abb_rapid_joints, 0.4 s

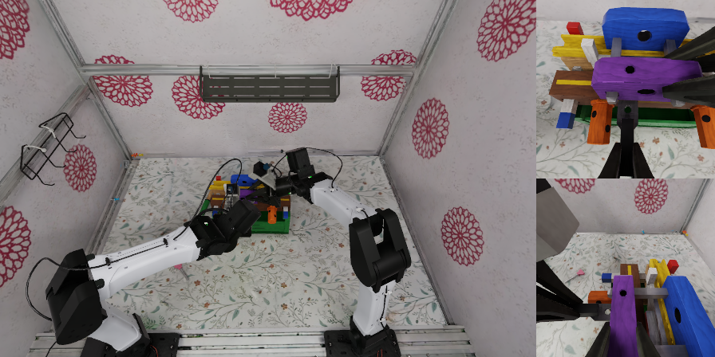R joints 22 108 82 -17 -58 -39, 377 2 215, 5 93 -36, 100 -4 3, 22. L joints -53 91 69 -33 -35 -41, 315 43 184, 75 -3 -66, -3 -100 2, 12. Camera -117 -51 881, 64 0 -77, -1 -100 -1
T_ROB_R: MoveAbsJ [21.8,107.9,82.0,-17.3,-57.6,-39.3], vmax, fine, tool0;
T_ROB_R: g_MoveTo 21.9;
T_ROB_L: MoveAbsJ [-52.8,91.1,69.1,-32.8,-34.9,-41.1], vmax, fine, tool0;
T_ROB_L: g_MoveTo 11.5;

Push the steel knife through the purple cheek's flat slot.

T_ROB_R: g_MoveTo 0.0;
T_ROB_L: MoveAbsJ [-51.4,92.3,70.3,-31.7,-34.5,-39.7], vmax, fine, tool0;
T_ROB_L: g_MoveTo 0.0;
